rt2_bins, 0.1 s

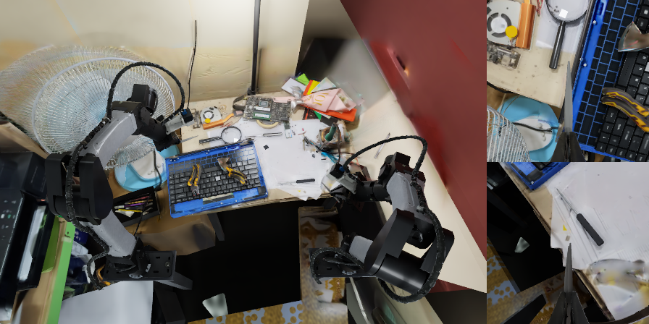R 192 -288 75, 27 58 -77, 87 -49 -6, 6. L 374 209 110, 22 -36 -91, -90 -43 -4, 5. Camera -122 -22 888, 47 1 -88, -1 -100 -2

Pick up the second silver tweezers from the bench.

0 130 131 129 130 127 127 250 126 135 127 130 125 128 253
